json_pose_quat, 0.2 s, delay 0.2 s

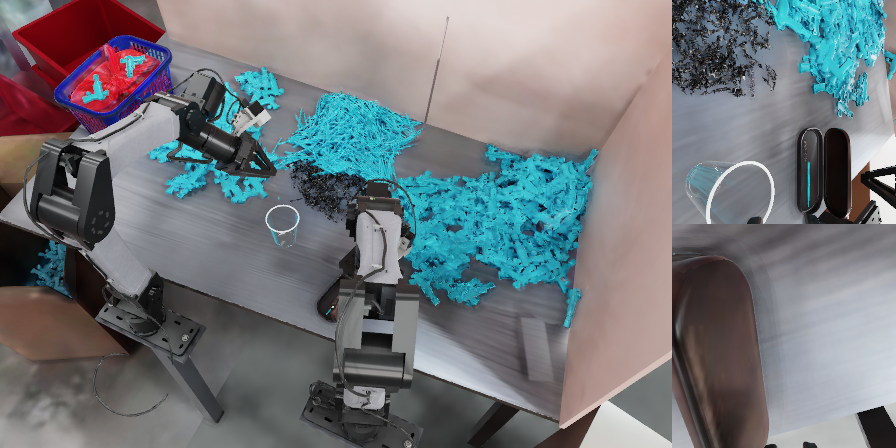R 211 -152 91, -2 -2 -100, -28 -96 3, 13. L 328 125 181, 29 -72 -64, -16 -69 71, 20. Camera -234 -290 1001, 51 24 -83, 42 -91 0
{"right": {"position": [0.211, -0.152, 0.091], "rotation": [0.012, 0.990, -0.140, -0.007], "gripper": 0.013}, "left": {"position": [0.328, 0.125, 0.181], "rotation": [0.393, 0.904, -0.016, 0.166], "gripper": 0.020}}

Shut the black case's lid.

{"right": {"position": [0.229, -0.116, 0.066], "rotation": [-0.001, 0.992, -0.125, 0.006], "gripper": 0.014}}
